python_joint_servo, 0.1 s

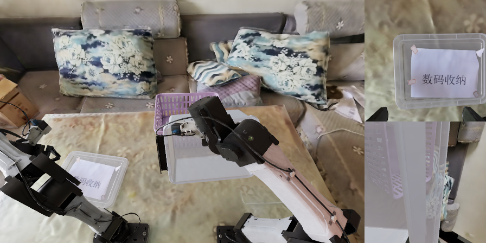R joints 47 73 94 -66 35 -64, 273 -76 362, 81 4 -58, 58 9 81, 11. L joints 62 103 104 -88 22 70, 212 500 208, 37 -13 -92, -16 -98 8, 78. Camera -101 -4 819, 62 2 -78, 3 -100 0
right.servo_j([0.824, 1.268, 1.643, -1.160, 0.609, -1.116])
right.gripper.move(0.011)
left.servo_j([1.090, 1.801, 1.823, -1.535, 0.393, 1.221])
left.gripper.move(0.078)

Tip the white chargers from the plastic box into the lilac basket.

right.servo_j([0.728, 1.339, 1.684, -1.266, 0.440, -1.040])
right.gripper.move(0.000)
